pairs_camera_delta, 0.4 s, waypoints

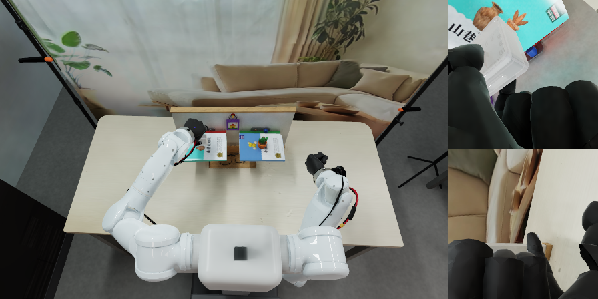R 418 45 1142, 63 0 78, 55 71 -44, 58, tips -23 -117 200, -18 -186 197, -20 -127 109, -5 -129 101, 11 -124 92. L -108 -48 1217, 31 46 83, -2 -87 49, 25, tips -23 119 189, -26 154 184, -34 122 110, -15 126 104, -3 128 97. Camera 1277, -2 -52 -85

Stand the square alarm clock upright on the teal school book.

R: position x=+0 y=+0 z=+0 grip=+3 index index_x=+1 index_y=+1 index_z=+0 | L: position x=+14 y=-4 z=+9 rotation rx=+0.0 ry=-0.7 rz=+1.6 grip=-15 thumb thumb_x=+0 thumb_y=+0 thumb_z=+0 little little_x=+0 little_y=+0 little_z=+0
